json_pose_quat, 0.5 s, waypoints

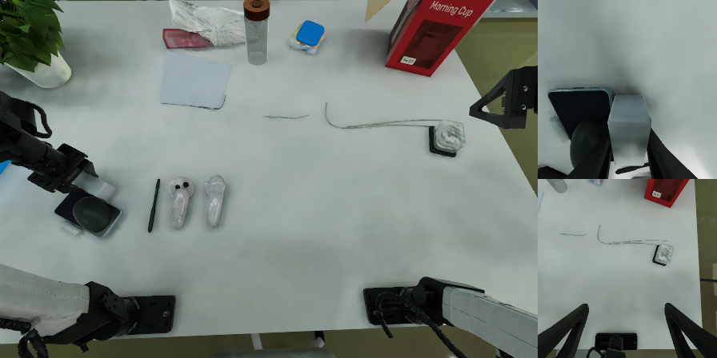R 278 -351 317, 51 -1 -86, 1 -100 2, 94. L 301 459 40, 0 -1 -100, 88 -47 1, 40. Camera 67 10 559, 40 -3 -91, -3 -100 1
{"right": {"position": [0.278, -0.351, 0.317], "rotation": [0.007, 0.964, 0.009, 0.264], "gripper": 0.094}, "left": {"position": [0.301, 0.459, 0.040], "rotation": [0.004, 0.856, 0.516, -0.001], "gripper": 0.040}}

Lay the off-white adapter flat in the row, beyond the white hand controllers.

{"right": {"position": [0.277, -0.351, 0.317]}, "left": {"position": [0.300, 0.459, 0.109], "rotation": [0.002, 0.856, 0.516, -0.004], "gripper": 0.024}}
